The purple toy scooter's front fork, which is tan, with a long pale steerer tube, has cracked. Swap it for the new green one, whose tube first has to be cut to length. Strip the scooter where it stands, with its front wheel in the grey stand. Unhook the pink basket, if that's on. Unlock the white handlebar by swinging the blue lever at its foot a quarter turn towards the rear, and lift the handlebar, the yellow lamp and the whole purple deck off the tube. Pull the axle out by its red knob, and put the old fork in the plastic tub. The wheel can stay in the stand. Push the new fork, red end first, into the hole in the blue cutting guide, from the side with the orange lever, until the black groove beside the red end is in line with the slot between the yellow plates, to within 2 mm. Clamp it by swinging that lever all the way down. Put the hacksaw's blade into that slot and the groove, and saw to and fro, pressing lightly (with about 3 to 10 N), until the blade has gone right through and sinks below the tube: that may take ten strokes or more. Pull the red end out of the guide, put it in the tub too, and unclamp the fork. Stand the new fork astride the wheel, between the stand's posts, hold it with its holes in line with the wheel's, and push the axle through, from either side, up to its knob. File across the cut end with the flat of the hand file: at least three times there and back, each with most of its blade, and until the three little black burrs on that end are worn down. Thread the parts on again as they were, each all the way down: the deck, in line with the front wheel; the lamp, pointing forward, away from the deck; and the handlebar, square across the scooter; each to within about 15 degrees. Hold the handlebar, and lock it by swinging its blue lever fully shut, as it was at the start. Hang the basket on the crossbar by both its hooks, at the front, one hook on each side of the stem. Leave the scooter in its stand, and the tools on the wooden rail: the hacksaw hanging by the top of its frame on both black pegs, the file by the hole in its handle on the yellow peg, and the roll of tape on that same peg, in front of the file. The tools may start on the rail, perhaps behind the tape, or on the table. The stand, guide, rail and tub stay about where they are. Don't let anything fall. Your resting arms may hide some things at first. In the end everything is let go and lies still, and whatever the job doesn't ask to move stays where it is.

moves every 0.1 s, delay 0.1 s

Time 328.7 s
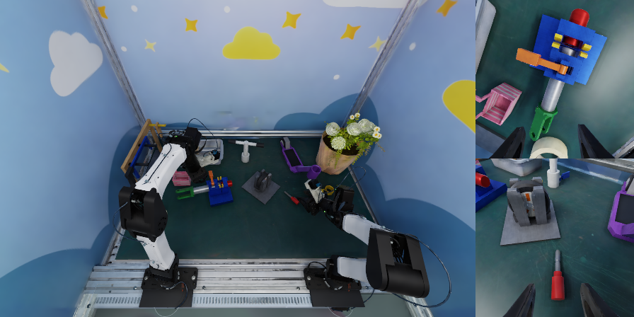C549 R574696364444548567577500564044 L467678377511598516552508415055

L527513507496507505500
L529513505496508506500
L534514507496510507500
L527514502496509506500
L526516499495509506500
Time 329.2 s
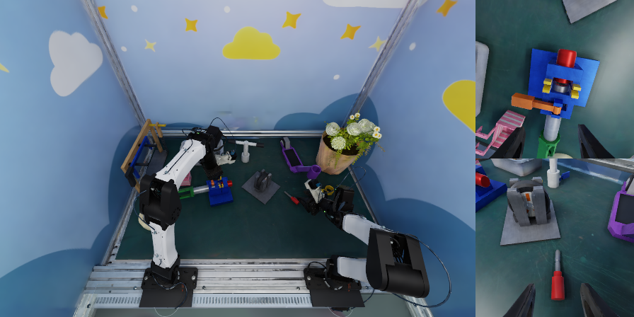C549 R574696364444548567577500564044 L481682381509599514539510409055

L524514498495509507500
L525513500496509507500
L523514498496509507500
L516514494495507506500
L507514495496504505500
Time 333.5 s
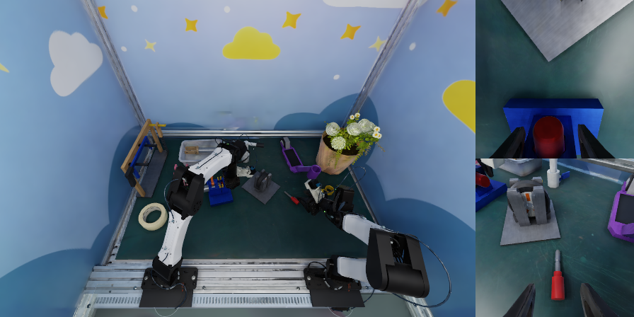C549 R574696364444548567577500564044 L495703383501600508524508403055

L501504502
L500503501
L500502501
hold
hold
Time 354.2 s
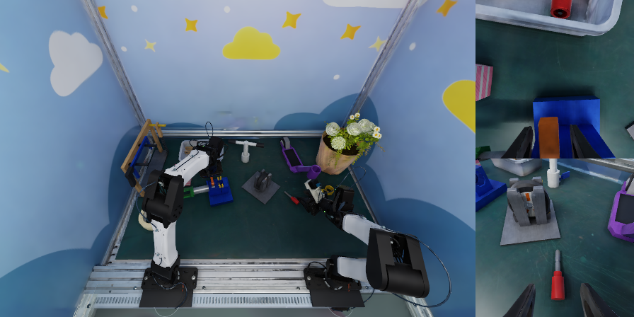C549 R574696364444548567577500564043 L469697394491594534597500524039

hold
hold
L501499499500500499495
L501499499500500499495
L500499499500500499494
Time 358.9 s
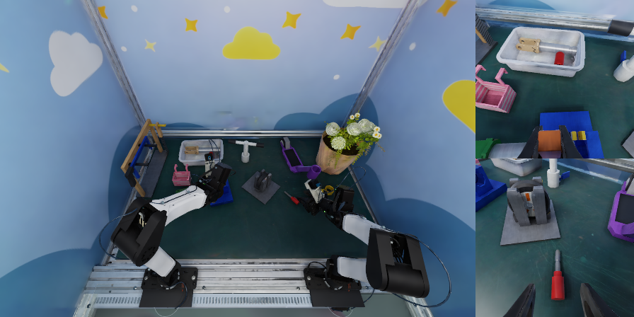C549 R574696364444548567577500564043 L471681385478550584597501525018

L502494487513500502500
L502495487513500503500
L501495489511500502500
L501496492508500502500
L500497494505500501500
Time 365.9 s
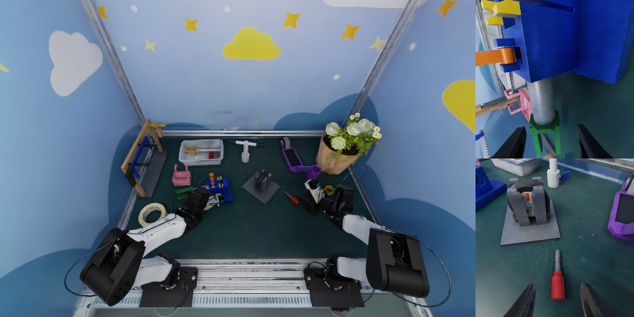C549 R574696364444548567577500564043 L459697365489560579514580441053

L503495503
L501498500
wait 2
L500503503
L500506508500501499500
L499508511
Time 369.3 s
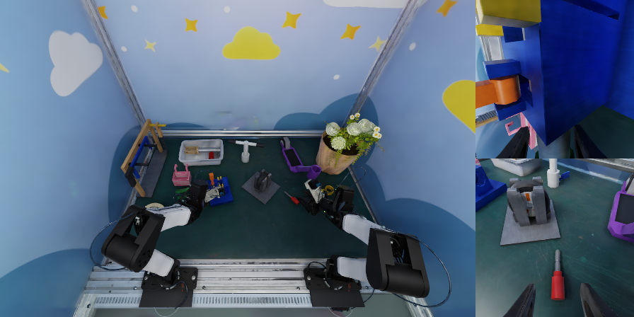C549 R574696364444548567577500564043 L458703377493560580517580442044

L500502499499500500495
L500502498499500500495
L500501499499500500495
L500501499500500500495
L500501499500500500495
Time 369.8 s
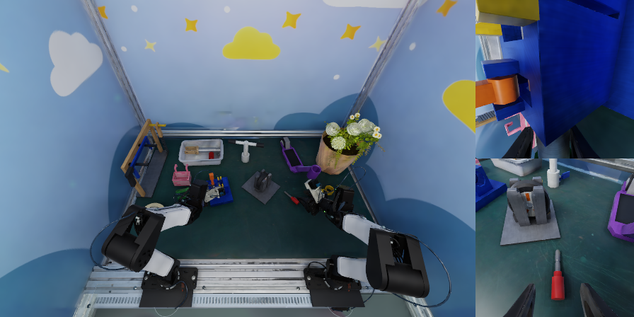C549 R574696364444548567577500564043 L459703377493560580517580442036

L500501499500500500495
L500501499500499500495
L500500499500499500495
L499500499500499500495
L500499500500500500495
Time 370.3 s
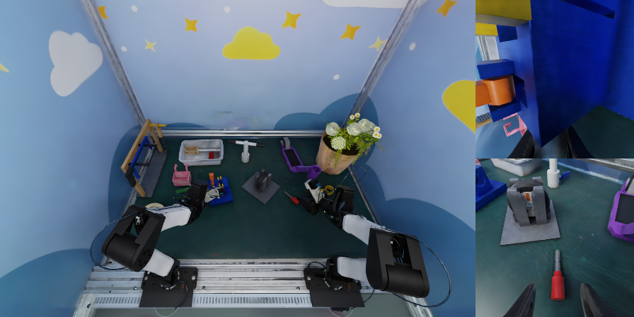C549 R574696364444548567577500564043 L459704376494560579516579441031

L500499500500500500495
L500499500500500500508
hold
hold
hold
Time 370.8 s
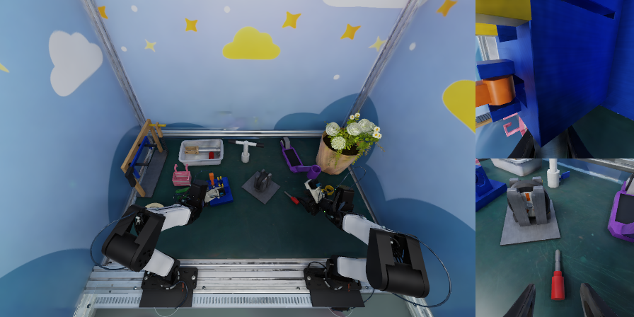C549 R574696364444548567577500564043 L459704376494560579516579441031

hold
L495500498
L489500497
L484500495
L479500494
L482500495
L483500496
L486499497
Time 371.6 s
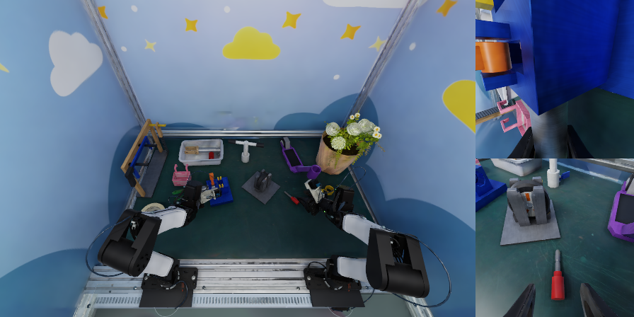C549 R574696364444548567577500564043 L455704375495561579517579441031

L484499497
L487499497
L490498498
L492497498
L490497498
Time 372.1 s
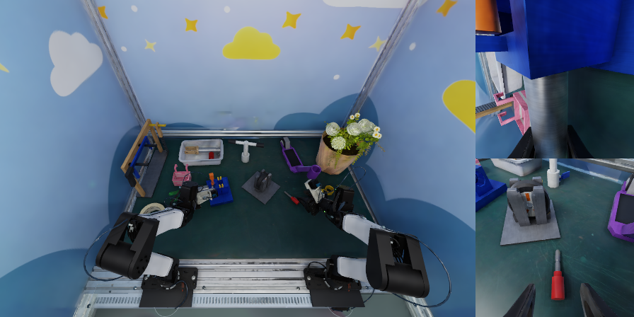C549 R574696364444548567577500564043 L450704374493561579518578440031

L490497498
L493497499
L497497500
L499496500
L499496501
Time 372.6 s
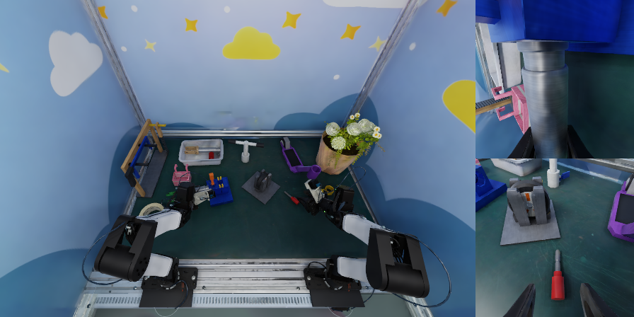C549 R574696364444548567577500564043 L448705374493562578518578440031

L499496501
L499496500
L500497500
L500497501
L501498501
L501498501
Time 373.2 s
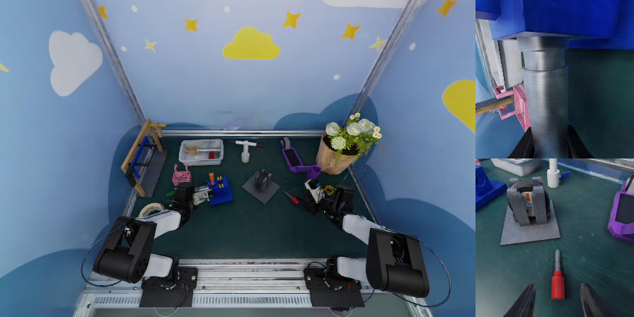C549 R574696364444548567577500564043 L447704373493561579516579441031

L501499501
hold
hold
L501499501
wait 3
L492499499501500499490
L483499496
L474493493
L472486493
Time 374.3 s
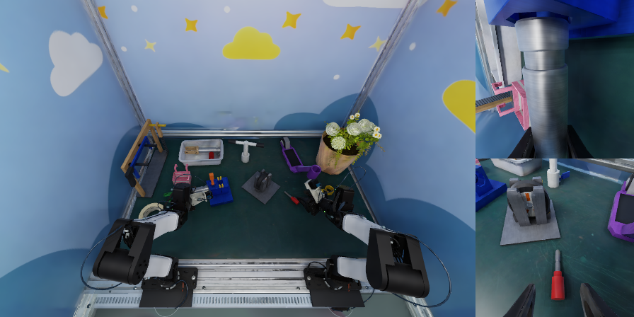C549 R574696364444548567577500564043 L442704372493561579518579441031

L482463495501503495490
L492448495500504490490
L505434496500506485490
L513428498500507481490
L521436495497507477490
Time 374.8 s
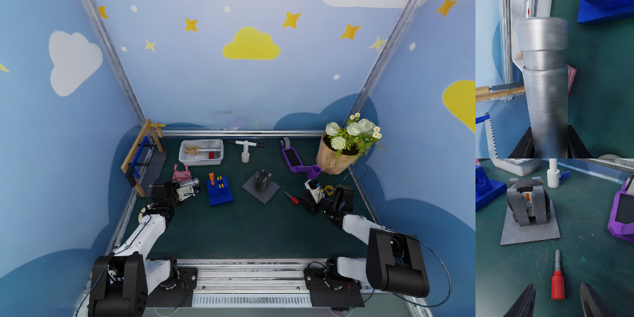C549 R574696364444548567577500564043 L437678372503554584526581448031

L526444493494507475490
L532449493493507472490
L534449495495506471490
L538451497496506470490
L542454500497506470490
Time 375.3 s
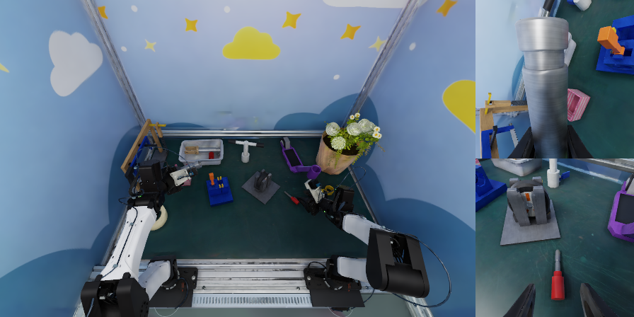C549 R574696364444548567577500564043 L446658372523550583543571445031

L547459503497506470490
L550462505497505470490
L548467508498504472490
L546468510500503473490
L537470512502501477490
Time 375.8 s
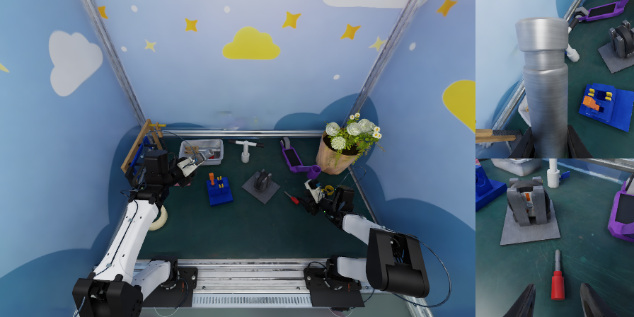C549 R574696364444548567577500564043 L465648372546543578558552437031

L537470514504500478490
L539472516505500478490
L538476516505500480490
L537483518504499480490
L537488519503498480490
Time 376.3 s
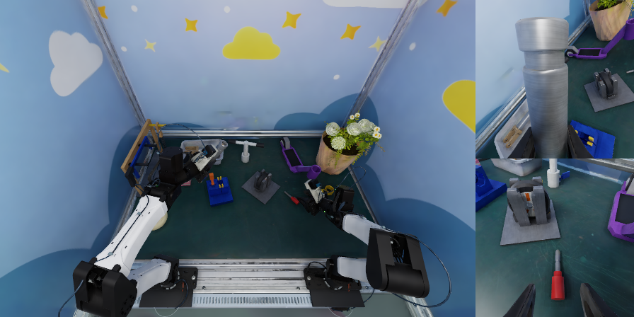C549 R574696364444548567577500564043 L481642375559530575565538434031

L539490520503497480490
L540491520504497480490
L539489520505497480490
L539489520505497480490
L526486517505496484490
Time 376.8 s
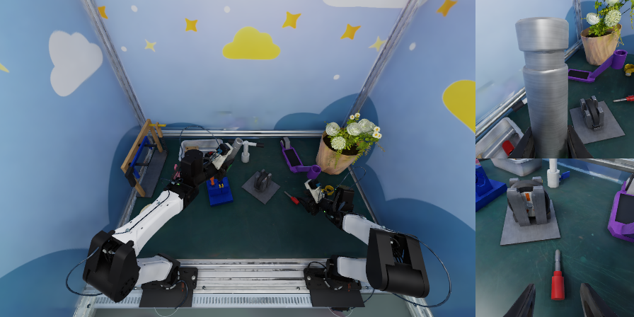C549 R574696364444548567577500564043 L501646379567518572568522430031

L526488517506496484490
L528490517506496484490
L535495518505496483490
L527496514504496486490
L526495514504496486490
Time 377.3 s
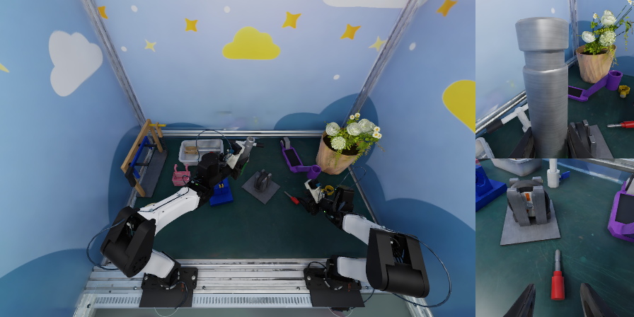C549 R574696364444548567577500564043 L513650382570510571569514429031

L526492516506496484490
L533495518506496483490
L526493515505497486490
L526489514506497486490
L524481515508496485490
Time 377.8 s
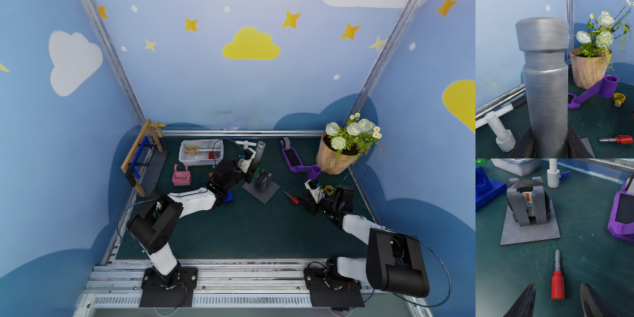C549 R574696364444548567577500564043 L525658385571503570570506429031

L525481517508496485490
L523488515506496487490
L517489511505497489490
L510488511505496490490
L506489510505496491490
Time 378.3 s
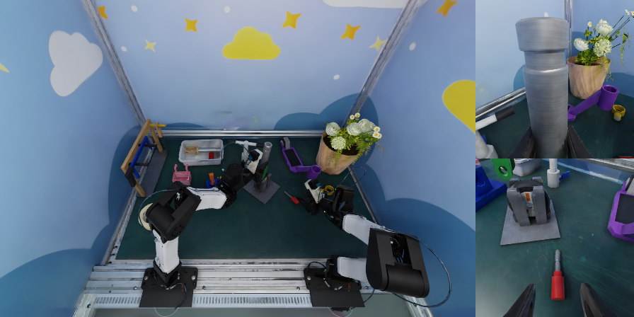C549 R574696364444548567577500564043 L532661388571497570570502429031

L504490509505496492490
L505492508505496494490
L505493507504497494490
L505494507504497494490
L505495507503497495490
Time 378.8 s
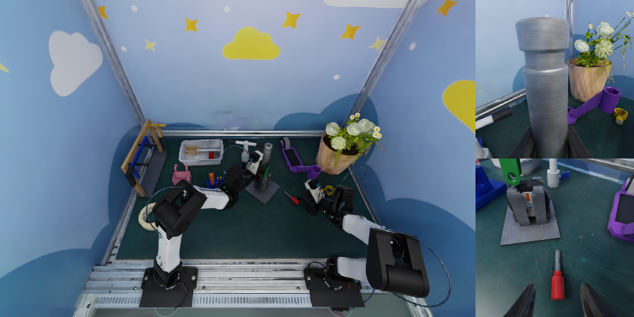C549 R574696364444548567577500564043 L533663389571494571571501429031

L505495507503497495490
L504492507503497495490
L503491507503497495490
L503491507503497496490
L503491506502497496490
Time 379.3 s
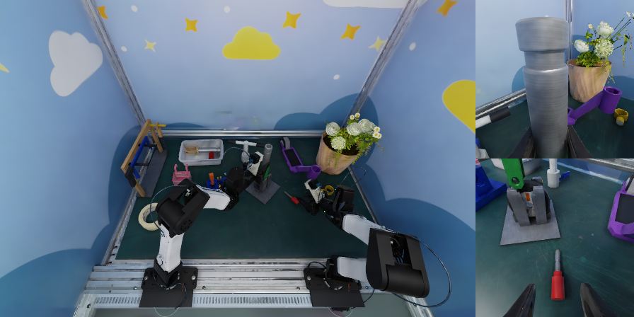C549 R574696364444548567577500564043 L534664389571492570571501429031

L503491506502497496490
L503491506502497496490
L502492506502497496490
L500494504501498497490
L499496502
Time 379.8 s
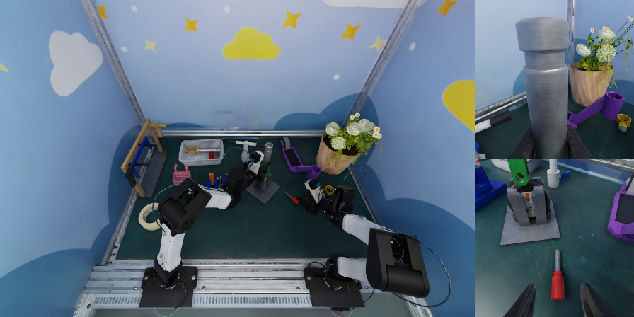C549 R574696364444548567577500564043 L535662390569489572572500431031

hold
hold
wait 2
L500502499501500501490
L500504498
L500506498
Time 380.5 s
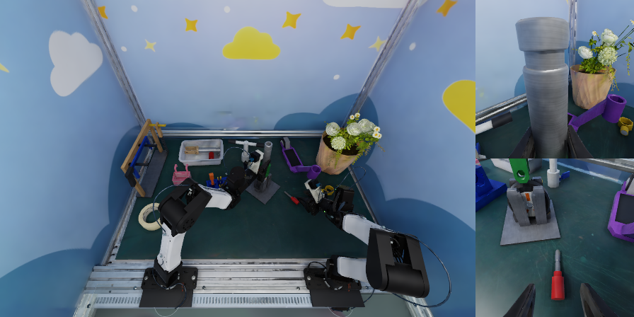C549 R574696364444548567577500564043 L534661390568488572573500431031

L500510498
L500514498
L500517498
L500517498
L499518498
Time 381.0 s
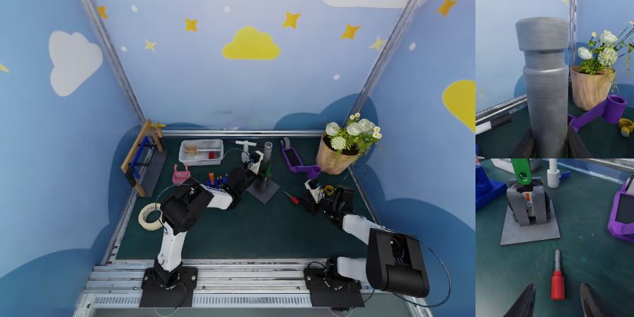C549 R574696364444548567577500564043 L535663391568487572573500431031

L499518497
L498518497
L498520497
L498522497499501503490
L498525497499501503490
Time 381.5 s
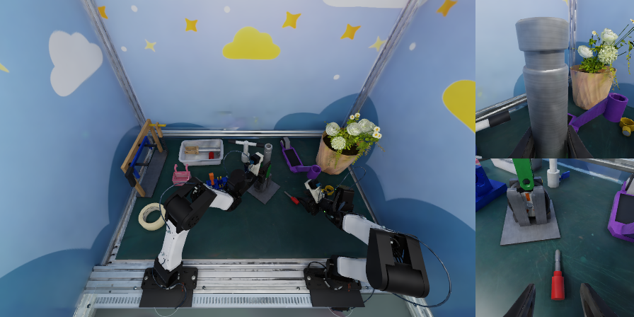C549 R574696364444548567577500564043 L535664391568484572573500431031

L498529497498501504490
L499533497497500505490
L499536497496500506490
L499539498495500507490
L499541499494500507490
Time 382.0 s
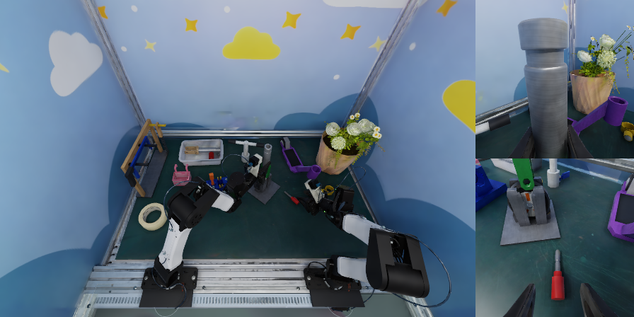C549 R574696364444548567577500564043 L535664390567478571573500431031

L500544499493500508490
L500546500492500509490
L501548500491500510490
L501548500490500511490
L501548500490500511490
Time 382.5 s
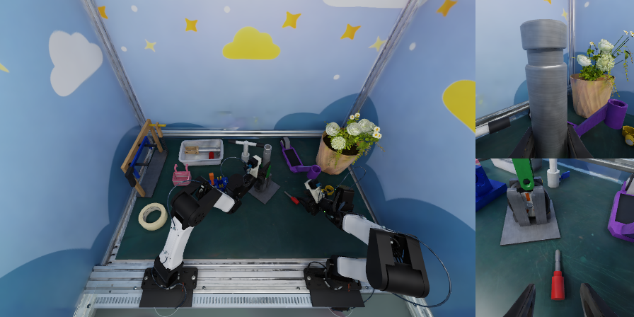C549 R574696364444548567577500564043 L535664390566475570573500431031

L501548501489500511490
L501548501489500512490
L501548501489500512490
L501548501489500512490
L501548501489500512490
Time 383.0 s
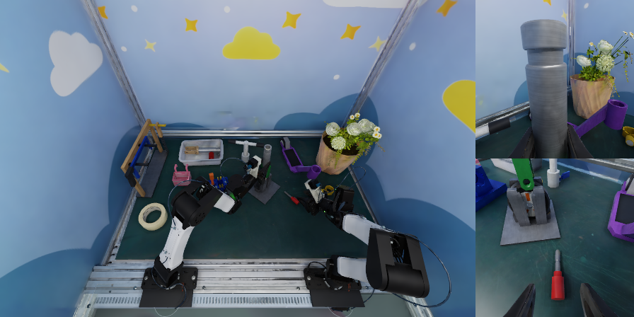C549 R574696364444548567577500564043 L535666390567476571573501432031

L501545501489501511490
L501534501491501509490
L500506499497501503490
L501489498
L500489498
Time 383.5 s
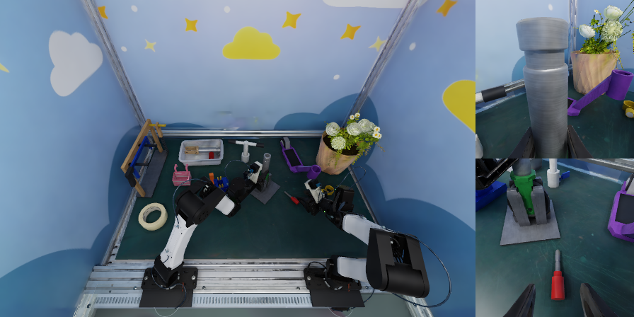C549 R574696364444548567577500564043 L535679390568490573573501432031

L500490499
L500490498
L501490498
L501490498502501498490
L500490498502501498490
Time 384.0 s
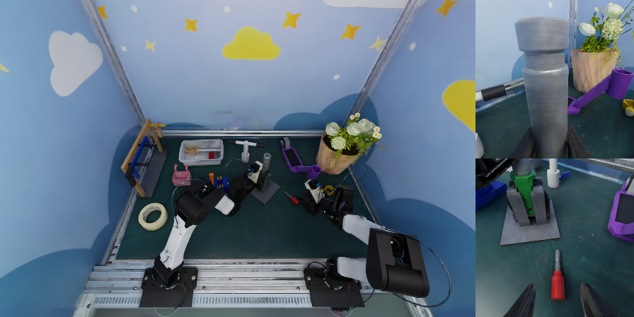C549 R574696364444548567577500564043 L535679390568492573573501432031

L500490498503501498490
L501491499503501497490
L501491499503500497490
L501491499503500497490
L500491500503500497490
L500491500503500498490
L500491500502500498490
L500492500502500498490
L500492501502500498490
L500492501502500498490
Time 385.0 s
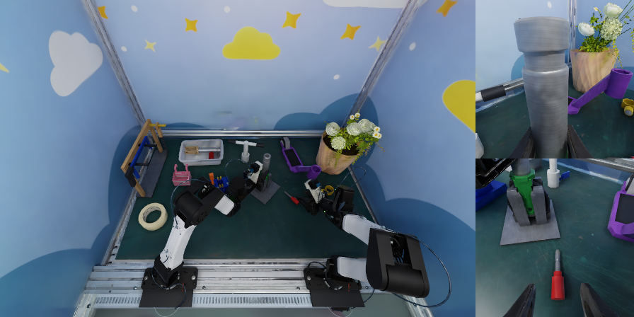C549 R574696364444548567577500564043 L535679390569491572573501431031

L500493500
L500494500
L500495500
L500495500
L500496501
L500495501
L500495500
L501496500
L500496500
L500496501
L500496501
L500496500
R499506502 L501496500
R498512503 L501496500
R498518504 L500496500
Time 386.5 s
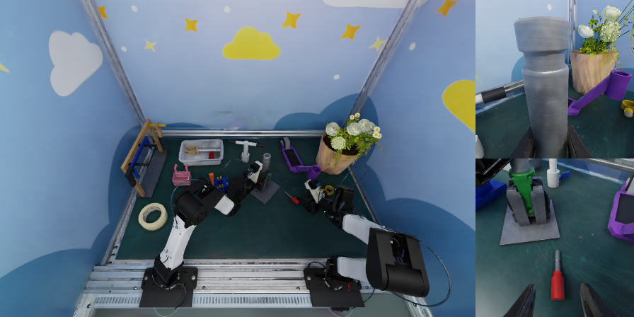C549 R574698364444549567577500564043 L535678390569490572573501431030

R498520504 L500496501
R497518505 L500496500
R497516507 L501497500
R497515507503502500500 L500497500
R498515507503502500500 L500497501
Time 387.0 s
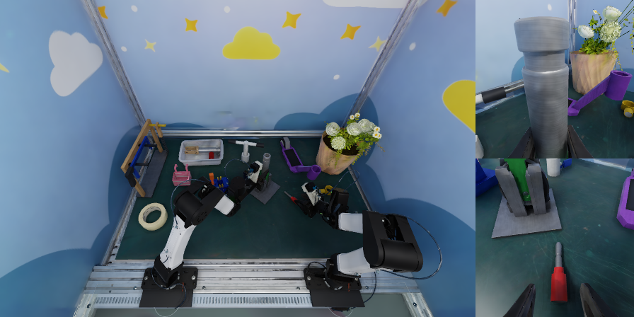C549 R573707365444550566577502564043 L535678390569490572573501431030

R499508506503502500500 L500497501
R499507507503501500500 L501497500
R499506506503501500500 L501497500
R498510504 L500497500
R498507502 L500497501
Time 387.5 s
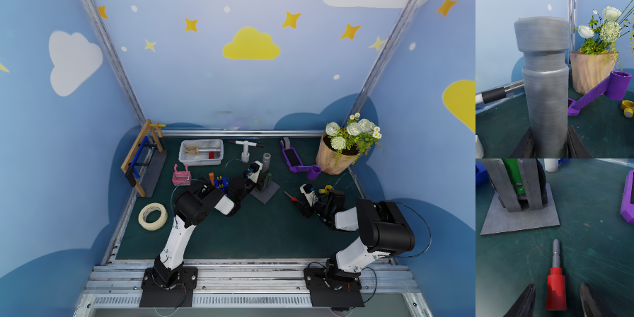C549 R573711367444549567577501564043 L535678390568490572573501431030

R498505502 L500497500
R498506502 L500498500
R498508502 L500498500
R498509501 L500498501
R498508501 L500498500
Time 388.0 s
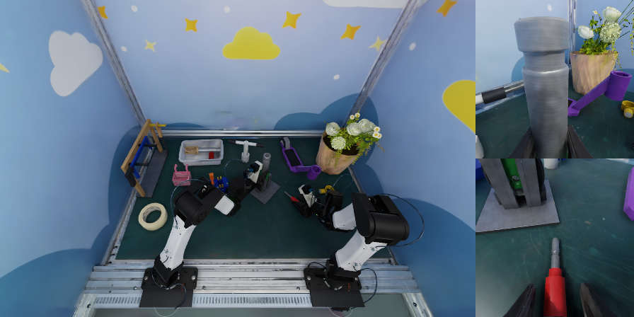C549 R573714368444549567577501564043 L535678390568490572573501431030

R499505500
R499503500
R499501499
R499502499
R499502498
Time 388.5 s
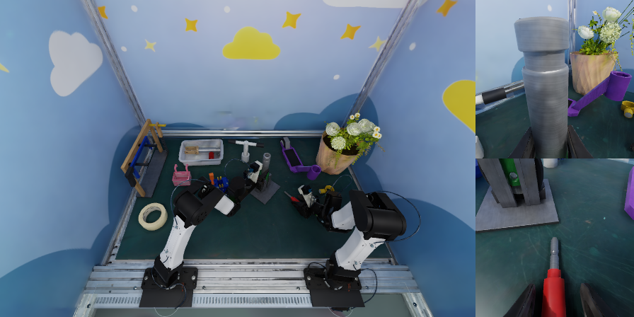C549 R573714368444548568577500564043 L535678390568490572573501431030

R499503498
R499503498
R500502499
hold
hold
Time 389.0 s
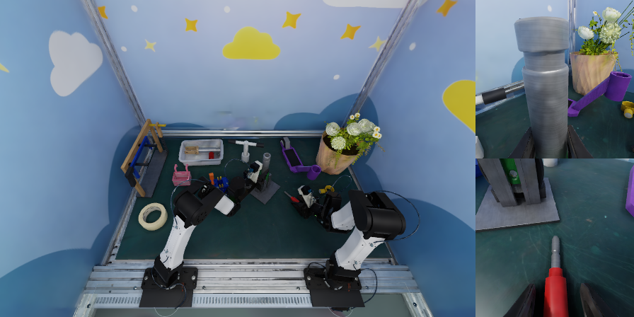C549 R572715368445548568578500563043 L535678390568490572573501431030

hold
R500500499500500500495
R500500499500500500495
R500500500500500500493
R500500501501500500493
R500500501501500500493
R500500500500500500493
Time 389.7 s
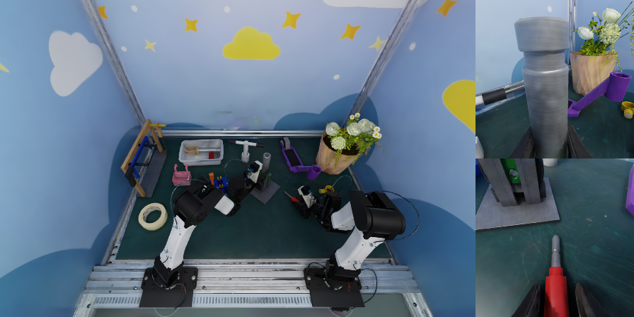C549 R572715368445548568578500563031 L535677390568489572573501431030

R500500500500500500493
R500500500500500500493
R500500500500500500493
R500500500500500500493
R500500500500500500493
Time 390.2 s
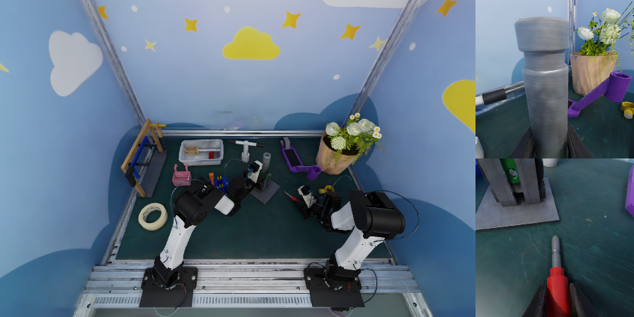C549 R572715368445548568578500563020 L535677390568489572573501431030

R500500500500500500493
R500500500500500500495
R500500500500500500495
R500500500500500500506
hold
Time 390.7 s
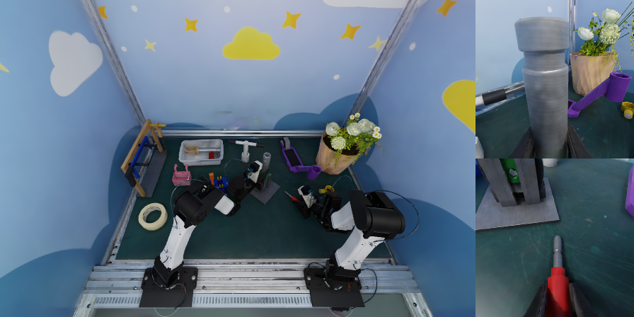C549 R572715368445548568578500563020 L535677390568489572573501431030

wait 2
R500488499
R500476499
R486466501497496506500
R472462503494492512500
R463476503490489517500
R463488500489489518500
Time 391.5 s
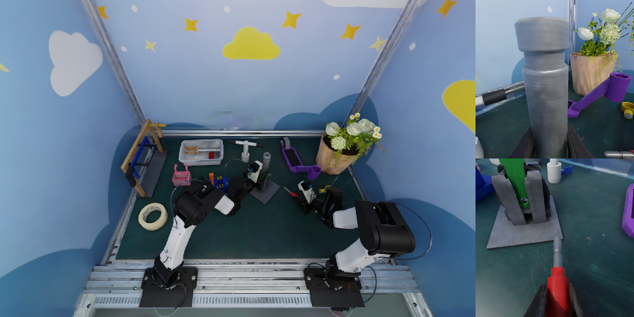C549 R567704370438545565574505567020 L535677390568489572573501431030

R468496498489490516500
R477497499492492513500
R482492505497494509500
R485490509501496507500
R485490511502496505500
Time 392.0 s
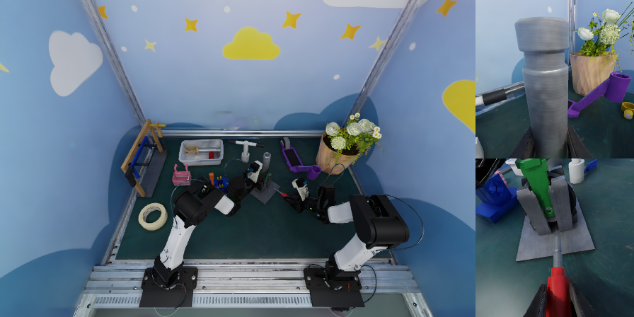C549 R558706368428543554567524570020 L535677390568489572573501431030

R487490511503497504500
R489490512503497504500
R490490512504498504500
R490491512504498503500
R491491510504498503500
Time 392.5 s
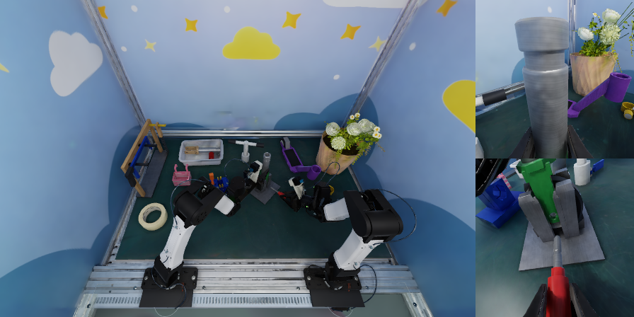C549 R554707370426542552565527571020 L535677390568489572573501431030

R494490510504498502500
R497490509504499501500
R498490508504499501500
R498491507504499501500
R498491507504499501500
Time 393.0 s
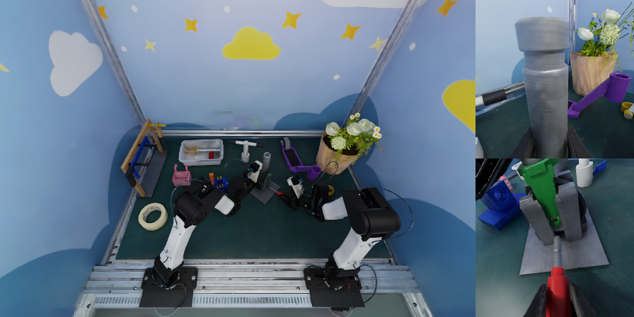C549 R553706371425540553565527571020 L535677390568489572573501431030

R498492506503499501500
R498495503
R499498500
R499499499
hold
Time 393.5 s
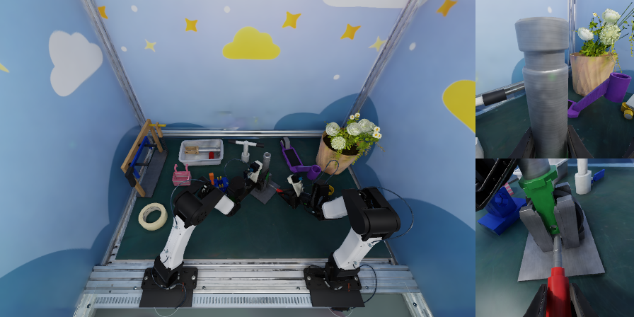C549 R553705373425539553564526572020 L535677390568489572573501431030

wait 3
R499500500 L500502500
R498500501 L500503500
R497499501 L500503500
R496500502 L500503500
R496500503 L500503500
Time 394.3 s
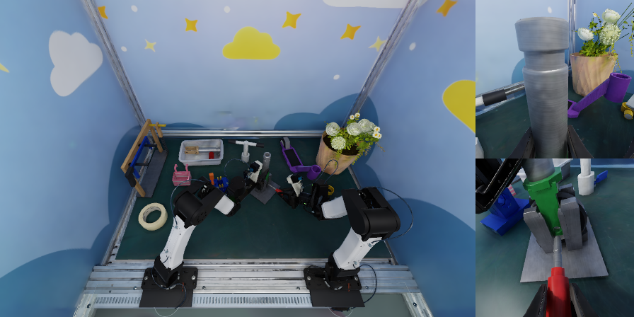C549 R552704373423538552563526573020 L535677390568489572573501431030

R497501505 L500503500
R497501506 L500503500
R498503507 L500503500
R498503507 L500503500
R498503507 L500503500
